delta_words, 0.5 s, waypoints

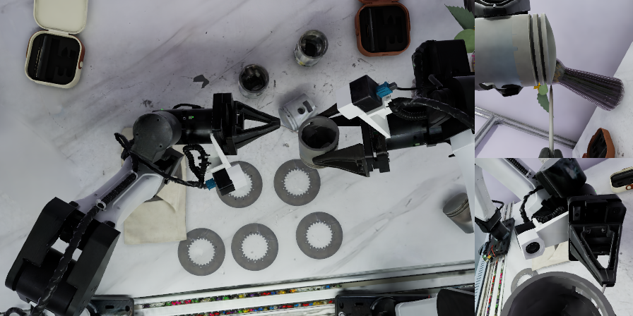R 133 606 55, -92 36 -13, 2 40 92, 57. L 68 670 87, 99 -13 2, 13 93 -34, 2. Camera 865, 2 100 5, 100 -2 0

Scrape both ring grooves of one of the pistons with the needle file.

R right 0 tipaway 0 close 40 L up 2 near 1 tipnear 1 close 2
